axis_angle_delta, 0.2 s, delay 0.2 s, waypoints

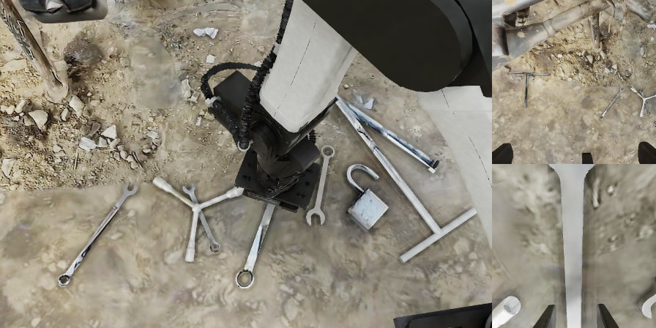R 251 -108 23, 1 -4 -100, -48 -88 3, 31. L 272 321 509, 47 -1 -88, -3 -100 0, 94. Camera 0 -5 698, 42 -9 -90, -15 -99 3

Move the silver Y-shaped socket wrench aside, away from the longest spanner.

right position: 0.0 1.6 4.1; rotation: -0.01 0.04 1.00 25.0; gripper: 3.2
left position: 0.0 0.0 0.0
